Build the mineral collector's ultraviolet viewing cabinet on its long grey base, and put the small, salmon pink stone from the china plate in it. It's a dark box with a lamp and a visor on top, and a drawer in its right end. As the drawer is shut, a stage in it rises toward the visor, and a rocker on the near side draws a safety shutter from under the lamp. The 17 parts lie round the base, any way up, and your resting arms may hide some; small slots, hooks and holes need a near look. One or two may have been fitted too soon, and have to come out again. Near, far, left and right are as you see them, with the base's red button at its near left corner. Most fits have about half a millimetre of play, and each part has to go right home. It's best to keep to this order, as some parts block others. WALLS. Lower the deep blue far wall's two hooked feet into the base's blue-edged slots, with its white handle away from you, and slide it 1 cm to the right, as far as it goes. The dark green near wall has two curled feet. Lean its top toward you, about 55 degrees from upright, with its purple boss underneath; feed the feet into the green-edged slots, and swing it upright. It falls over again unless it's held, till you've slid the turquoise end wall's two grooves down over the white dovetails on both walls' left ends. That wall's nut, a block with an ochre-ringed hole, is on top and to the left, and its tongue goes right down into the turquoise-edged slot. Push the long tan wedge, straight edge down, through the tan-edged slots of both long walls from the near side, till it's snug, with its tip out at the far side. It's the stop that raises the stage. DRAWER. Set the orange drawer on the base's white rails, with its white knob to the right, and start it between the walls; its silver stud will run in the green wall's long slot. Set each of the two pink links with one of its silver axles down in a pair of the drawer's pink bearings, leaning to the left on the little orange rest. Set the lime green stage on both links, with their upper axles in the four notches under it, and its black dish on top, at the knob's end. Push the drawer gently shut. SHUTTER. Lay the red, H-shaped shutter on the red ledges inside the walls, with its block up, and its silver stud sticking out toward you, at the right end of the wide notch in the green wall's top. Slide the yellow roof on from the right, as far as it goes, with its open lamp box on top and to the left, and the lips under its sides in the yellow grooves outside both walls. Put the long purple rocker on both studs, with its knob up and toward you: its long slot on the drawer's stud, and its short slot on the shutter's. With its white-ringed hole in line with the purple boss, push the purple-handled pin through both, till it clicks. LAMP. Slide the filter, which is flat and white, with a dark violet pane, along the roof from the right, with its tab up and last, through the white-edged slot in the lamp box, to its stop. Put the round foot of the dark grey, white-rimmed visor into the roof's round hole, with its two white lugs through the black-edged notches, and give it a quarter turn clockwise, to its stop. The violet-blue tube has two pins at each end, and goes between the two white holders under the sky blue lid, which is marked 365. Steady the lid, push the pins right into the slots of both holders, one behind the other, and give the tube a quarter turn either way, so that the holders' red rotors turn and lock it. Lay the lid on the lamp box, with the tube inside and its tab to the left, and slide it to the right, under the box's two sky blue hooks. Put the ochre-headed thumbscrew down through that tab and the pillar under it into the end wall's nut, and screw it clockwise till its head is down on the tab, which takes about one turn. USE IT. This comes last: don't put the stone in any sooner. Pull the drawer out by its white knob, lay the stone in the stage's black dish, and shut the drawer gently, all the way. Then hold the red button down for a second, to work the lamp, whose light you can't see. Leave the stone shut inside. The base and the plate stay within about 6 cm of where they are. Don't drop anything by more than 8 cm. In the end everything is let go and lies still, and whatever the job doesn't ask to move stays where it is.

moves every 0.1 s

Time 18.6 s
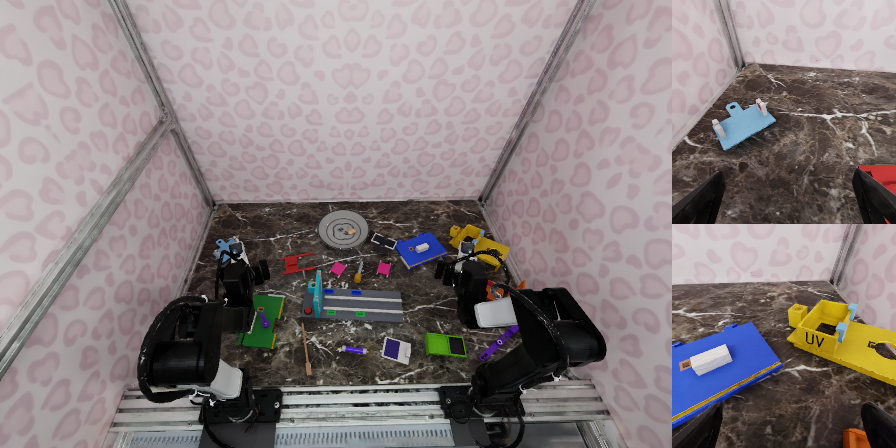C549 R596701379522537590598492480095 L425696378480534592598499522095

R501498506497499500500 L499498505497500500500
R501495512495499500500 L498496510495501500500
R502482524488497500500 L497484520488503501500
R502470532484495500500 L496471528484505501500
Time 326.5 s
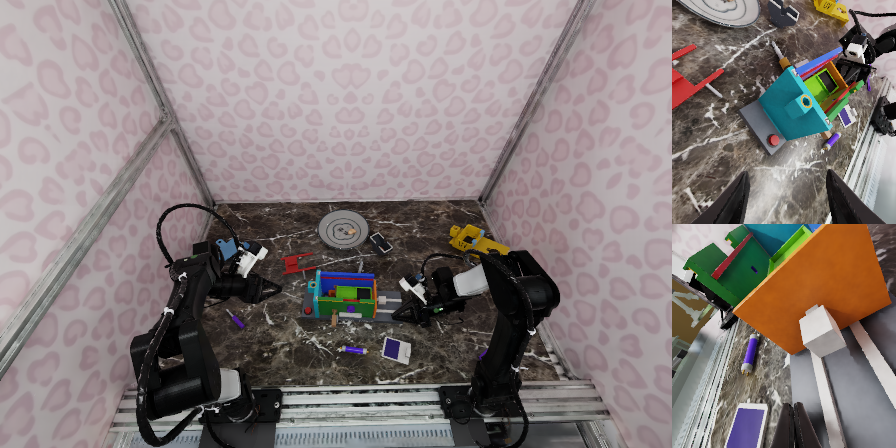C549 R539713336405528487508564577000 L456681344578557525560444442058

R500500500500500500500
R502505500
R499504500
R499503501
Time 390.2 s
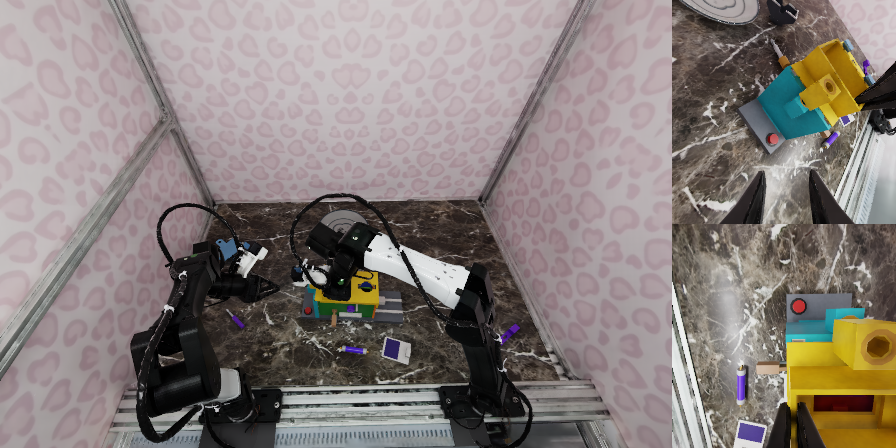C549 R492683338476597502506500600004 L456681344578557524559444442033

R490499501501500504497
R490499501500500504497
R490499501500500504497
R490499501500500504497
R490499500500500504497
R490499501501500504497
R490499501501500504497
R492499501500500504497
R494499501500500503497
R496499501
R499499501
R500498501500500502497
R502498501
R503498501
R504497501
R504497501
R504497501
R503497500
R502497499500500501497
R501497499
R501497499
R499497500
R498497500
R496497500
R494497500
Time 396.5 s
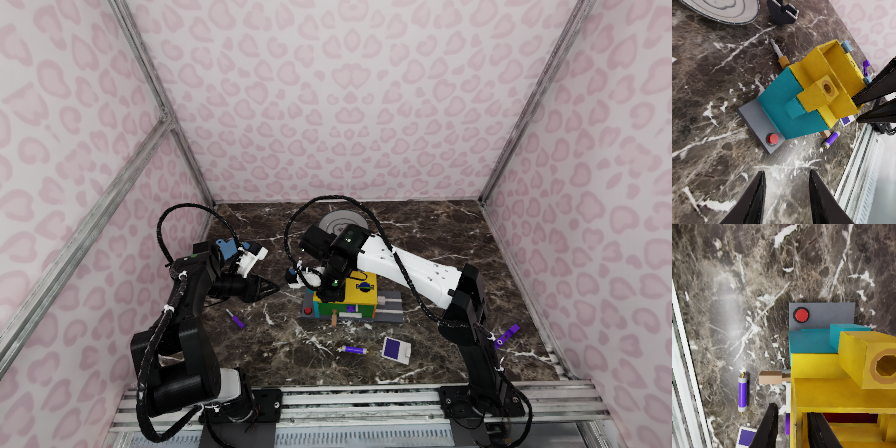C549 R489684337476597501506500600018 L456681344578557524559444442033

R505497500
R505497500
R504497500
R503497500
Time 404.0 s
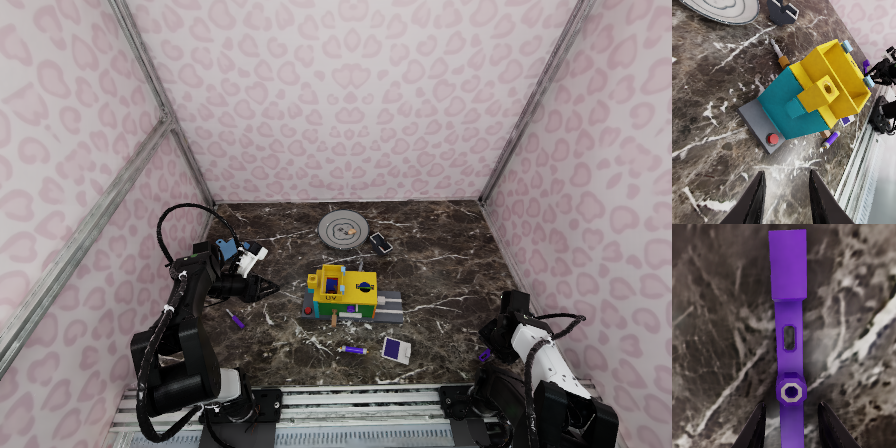C549 R611721316523596513553499415034 L456681344578557524559444442033

R498501499
R498502499
R498501499
R498502499
R498501499
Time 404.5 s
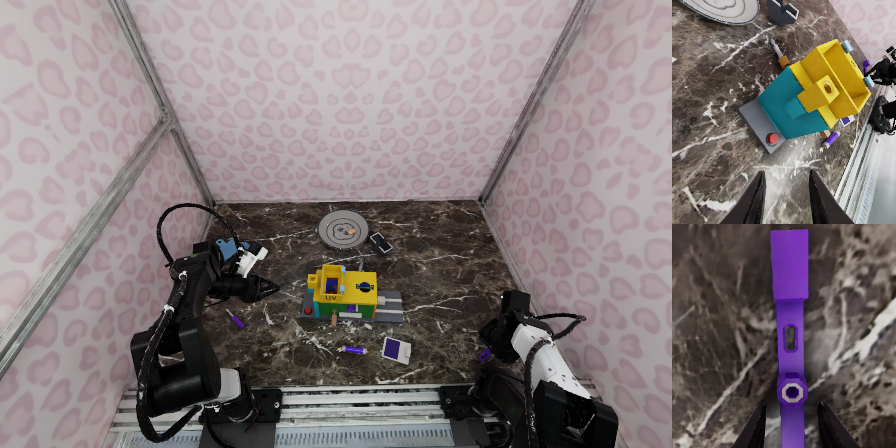C549 R611721316523596513554499416034 L456681344578557524559444442033

R498501499500499501466
R499501499500500501466
R499501498499500500485
R499501497499500500485
R499501497499500500485
R500501497
R500501498
R500501498
R499501498
R500501498
R500501498
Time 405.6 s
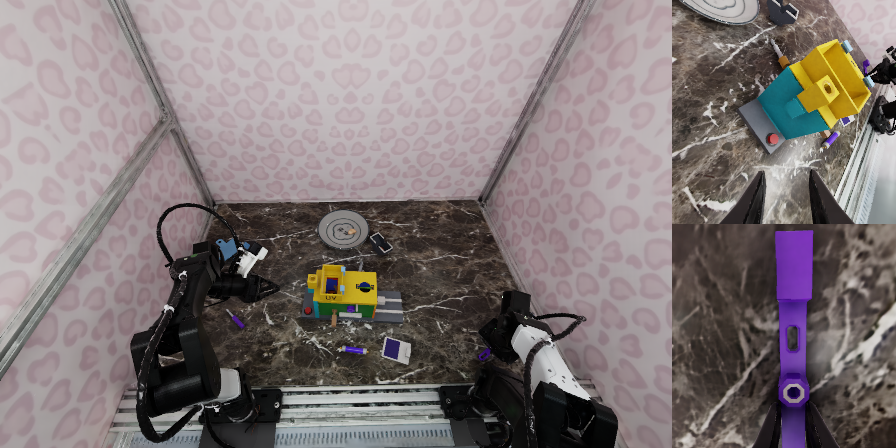C549 R611721316523596515554500416015 L456681344578557524559444442033

R500501498
R499501498
R499501498
R500501498
R500501498
R499501498
hold
R495494490495500502490 L494500499493495505516
R491488481491499505490 L487500499485491511516
R496468510503495501490 L495480527496488522509
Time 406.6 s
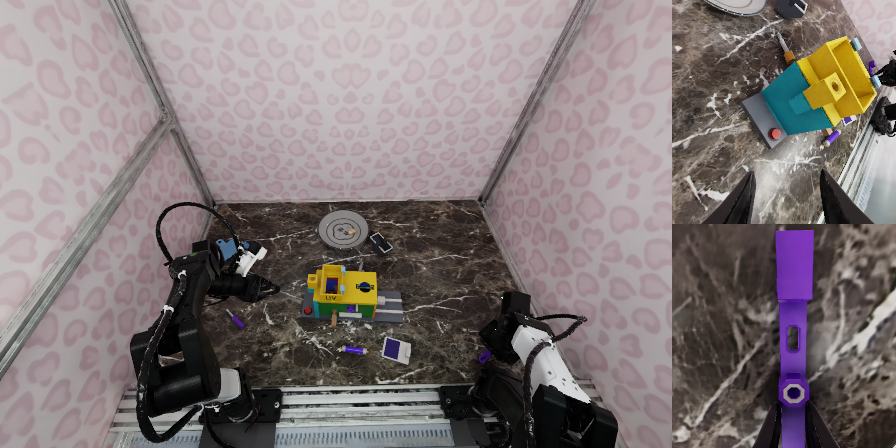C549 R610720314521597511554498416015 L454681345574563524565443449049

R504449543517490497490 L505460555509489531500
R503444576529482495490 L529445565520490528500
R498444596535475493490 L540440566525488522500
R486449600535470494490 L545440555525483511500
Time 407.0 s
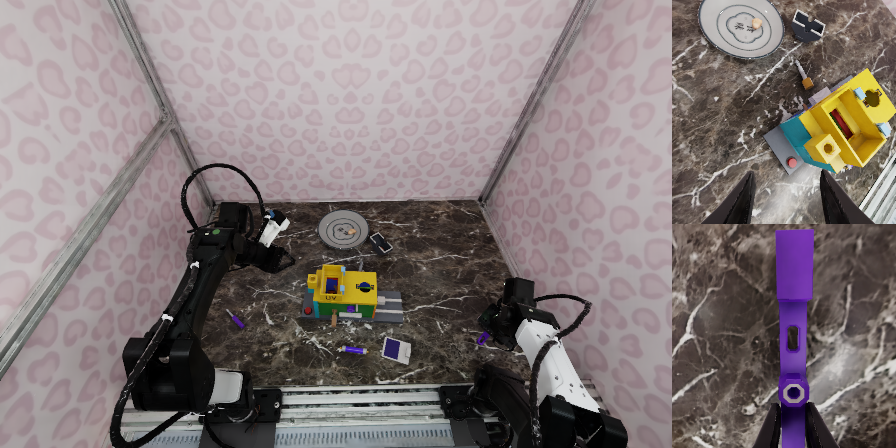C549 R607710329517594531568511428015 L467666359557575535575470441049

R478449602535469494490 L547436549525481504500
R471443601537469494490 L546429542526480496500
R465436601540469495490 L547421536526480490500
R458429597542468495490 L546422526524483486500
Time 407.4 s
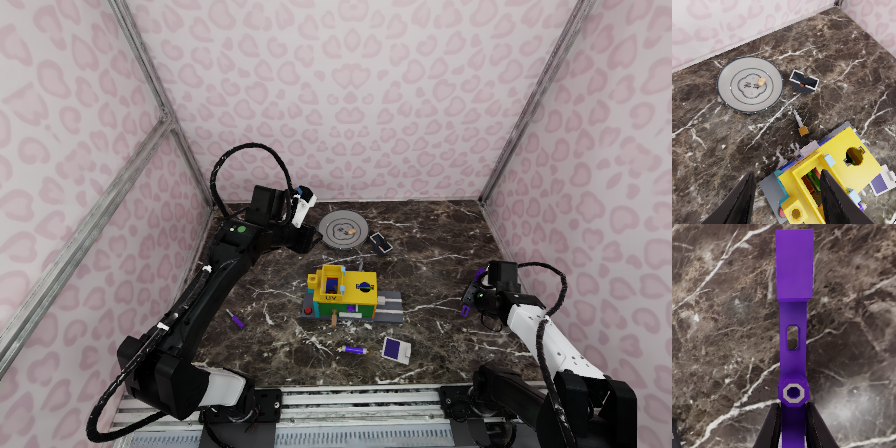C549 R597704350504585553587523457015 L485648366553565555580482443049

R452426592543468496490 L545423517522486483500
R444422584543468497490 L538435510518490484500
R439418578544468498490 L532444506515493485500
R433414570545469499490 L521457506511494488500
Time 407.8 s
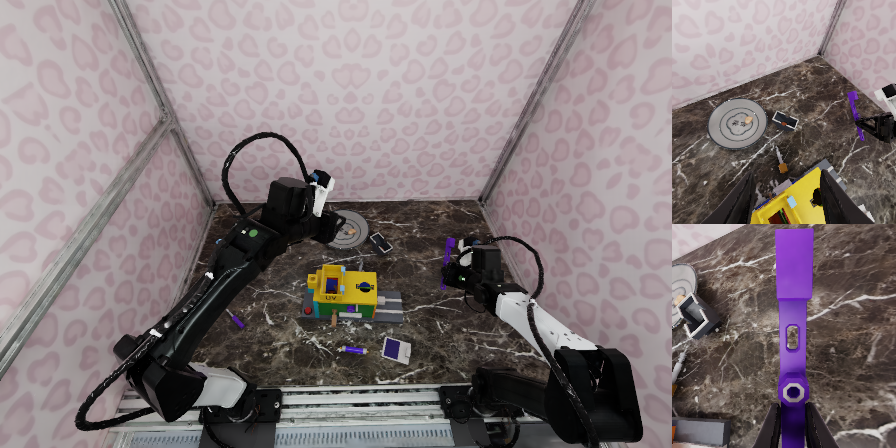C549 R579694368483568571595530495015 L498633365558550564580480443049

R429411563545469500490 L515466506509495491500
R425409552546469501490 L508474508508496493500
R423406544547469502490 L506479509507496495500
R421405532548470503490 L504482510506496495500
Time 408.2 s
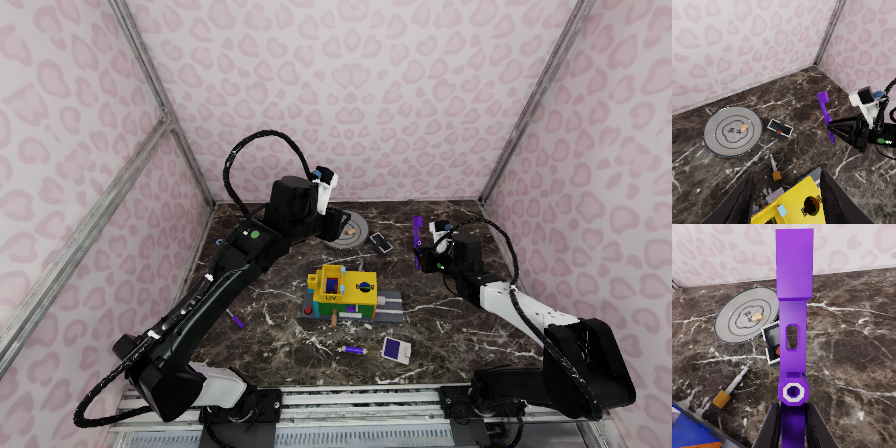C549 R556683379458547578590527533015 L500630364559547566580479444049

R420404523548470504490 L504482509506496496500
R420404512548471505490 L504482509506497496500
R421405503548472507490 L504482509507497496500
R426412494544474508490 L503484508506498496500
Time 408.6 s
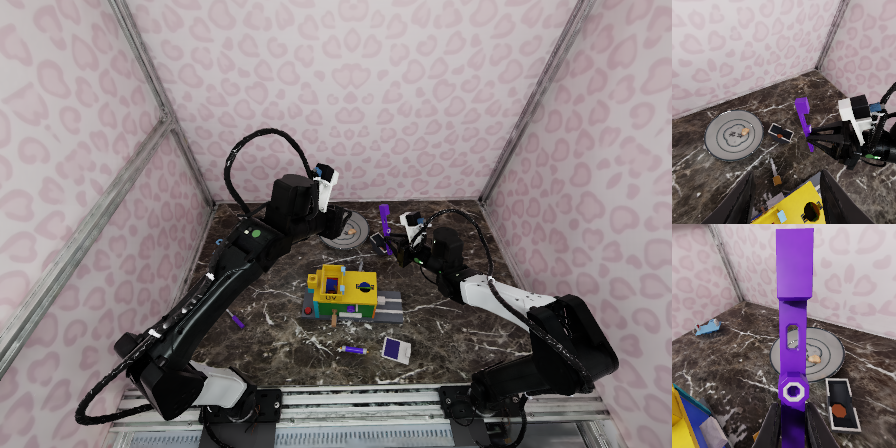C549 R532670380433523571574514566015 L501628366558545568581479445049

R431420488541476509490 L502489506504498497500
R443431487534481509490 L501493503502499498500
R453439488529484509490 L501497501
R468447492523490508490
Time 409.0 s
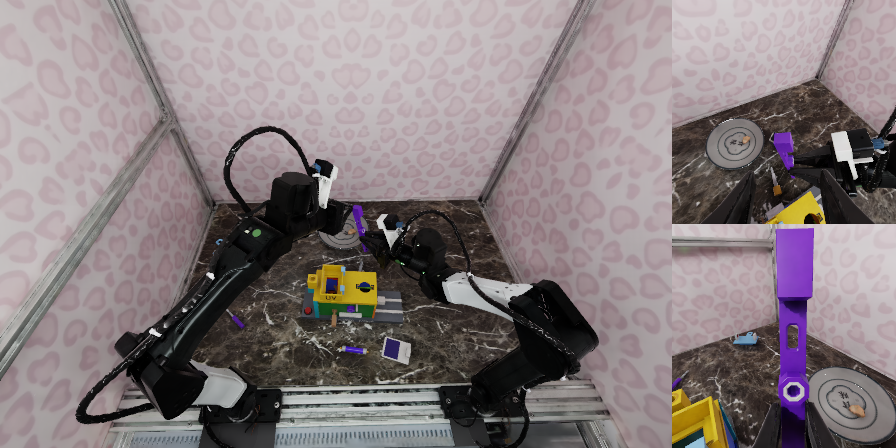C549 R514662375419508558558502581015 L501625367558541570581479445049

R478453496519493508490
R487456500516497508490
R492459503514498507490
R494460504513499507490
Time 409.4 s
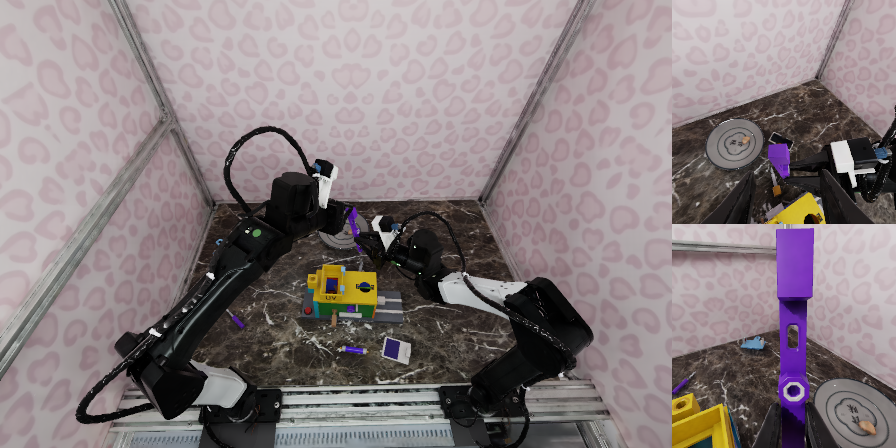C549 R511661373416505555555499584015 L501625367558541570581479445049

R495460504513499507490
R495460504512499507490
R495461504512500507490
R496465503511500506490
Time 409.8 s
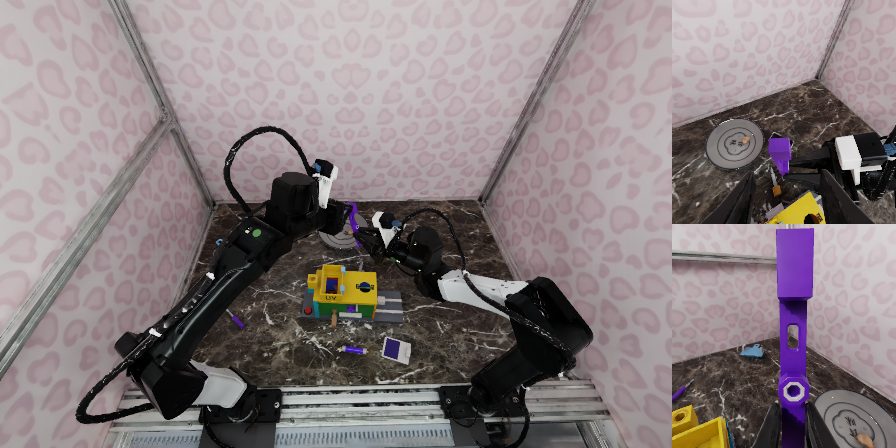C549 R510655374416500554554496584015 L501625367558541570581479445049

R498477501508500505490
R499488501504500503490
R500495501
hold
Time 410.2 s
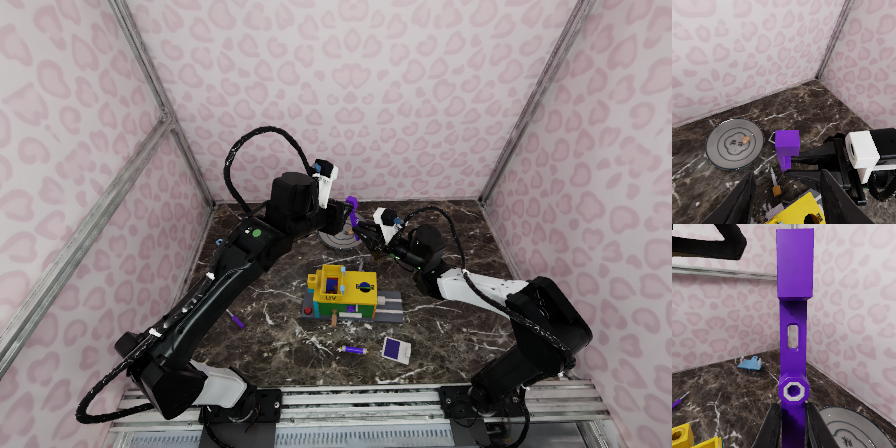C549 R510651374416494554554493584015 L501625367558541570581479445049

hold
hold
R500502501
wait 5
L504501506501500500500
L508502511
L512505516
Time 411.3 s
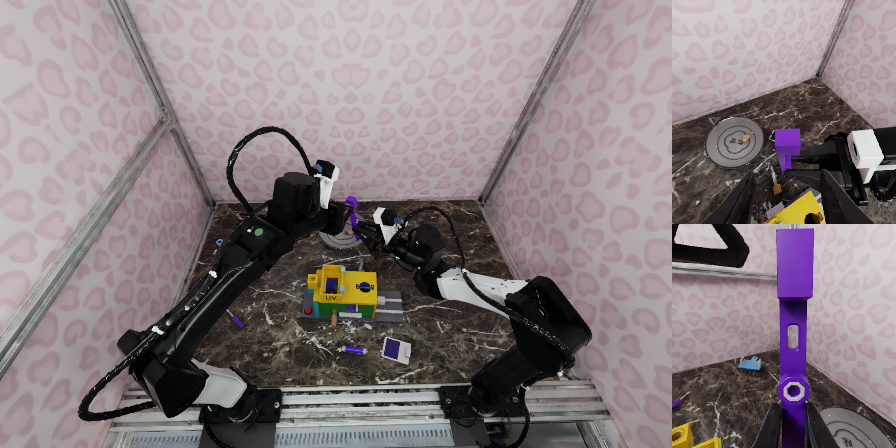C549 R510651374416494554554493584015 L502627368558543570581479446049

L514504518
L512500514
L510495512503501498500
L509492511504501497500
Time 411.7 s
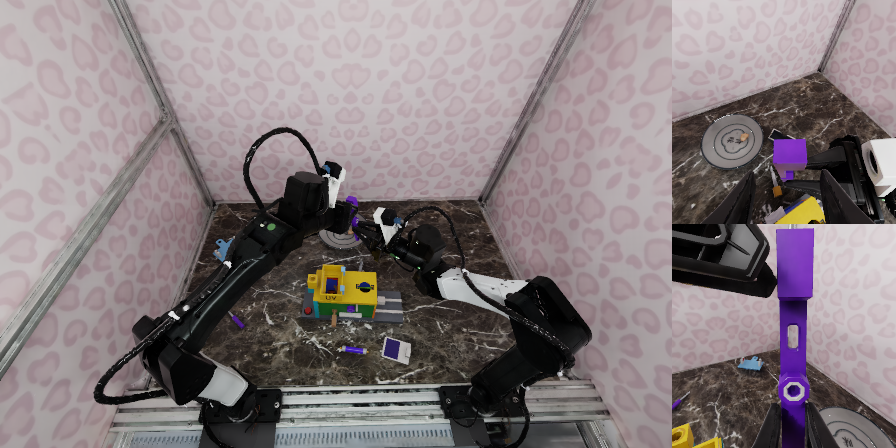C549 R510651374416494554554494584015 L505631372557545568581479446049

L507491510504500497500
L506494509504500498500
L506495509503500498500
L507495509503500498500
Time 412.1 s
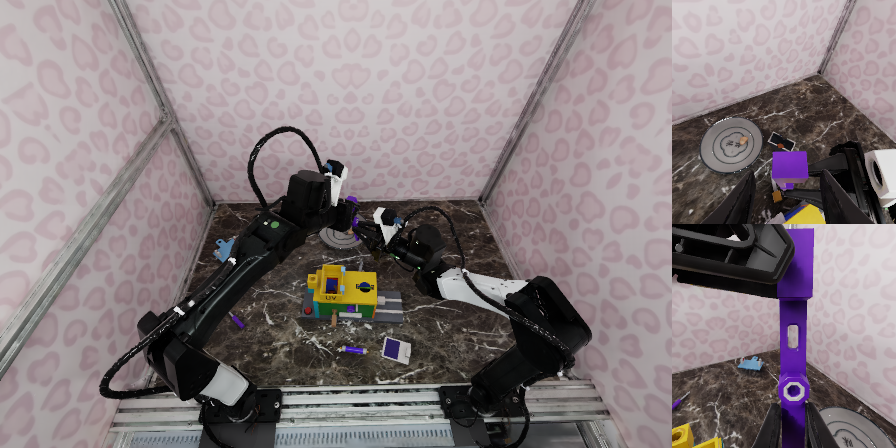C549 R510651374416494554554494584015 L506631373557545569581479446049

L507497509
L507497509503500499500
L506495507
L505494505503500499500
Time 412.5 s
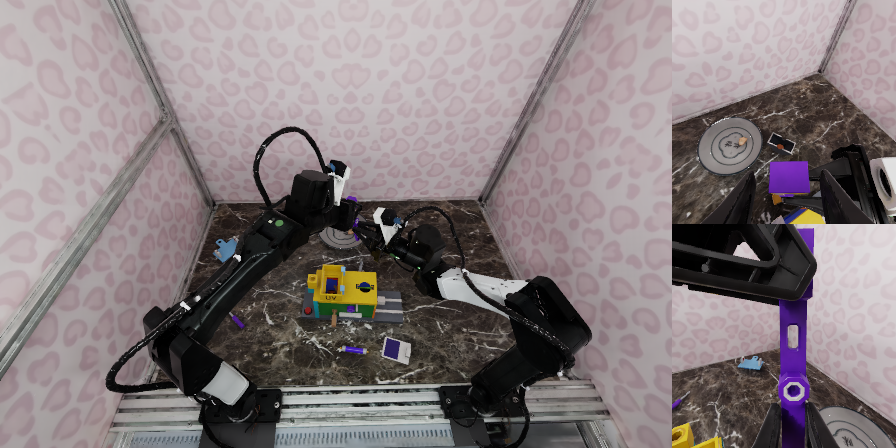C549 R510651374416494554554494584015 L508633375557545568581479446049

L503493504503500498500
L502492504503500498500
L502492504503500498500
L502492504503500498500
L502493504503500498500
